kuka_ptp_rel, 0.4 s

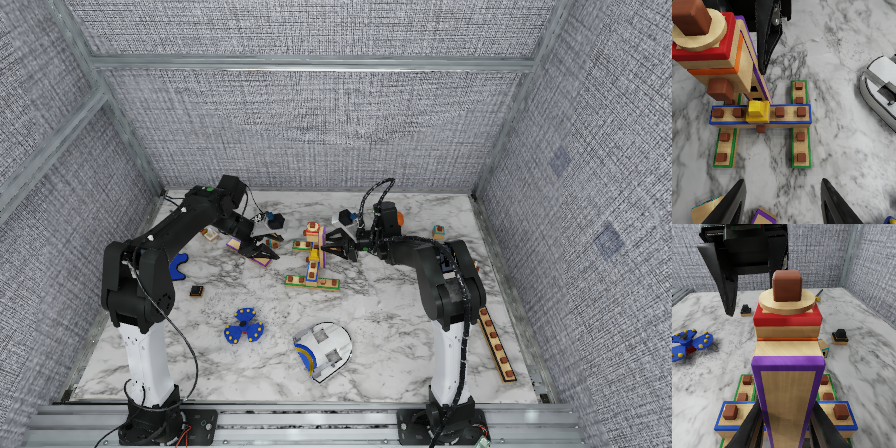R joints 14 119 71 17 -67 -29, 424 -38 125, 9 97 -21, 100 -10 0, 31. L joints -13 117 101 -62 44 80, 393 92 144, -3 -71 -71, -99 10 -6, 53. Camera -128 -60 869, 64 -1 -77, 0 -100 1

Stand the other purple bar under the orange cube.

R: PTP_REL {A1 0.00, A2 0.00, A3 -0.02, A4 0.05, A5 0.00, A6 0.04}
R: GRIP(0.0)
L: PTP_REL {A1 -1.93, A2 -2.76, A3 -2.72, A4 -1.22, A5 -16.04, A6 3.60}
L: GRIP(53.4)
